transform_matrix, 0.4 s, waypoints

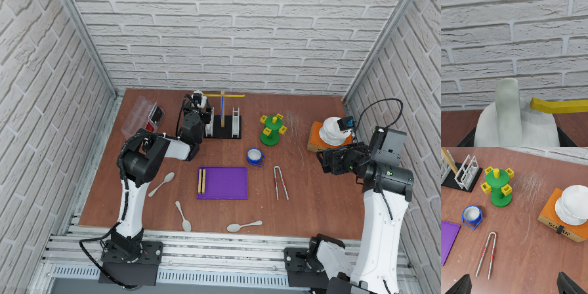R 252 -311 294, 70 20 -69, 28 -96 0, 77. L 555 121 168, 100 2 0, 2 -100 -8, 63. Camera -150 -5 932, 54 3 -84, 4 -100 -1
right matrix: 0.661 0.281 0.696 0.252 0.195 -0.960 0.202 -0.311 0.724 0.002 -0.689 0.294; gripper: 0.077
left matrix: 0.000 0.016 1.000 0.555 -0.085 -0.996 0.015 0.121 0.996 -0.085 0.002 0.168; gripper: 0.063

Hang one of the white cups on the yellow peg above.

right matrix: 0.660 0.283 0.696 0.252 0.197 -0.959 0.203 -0.311 0.725 0.003 -0.689 0.294
left matrix: 0.000 -0.002 1.000 0.554 -0.088 -0.996 -0.002 0.111 0.996 -0.088 0.000 0.168; gripper: 0.059
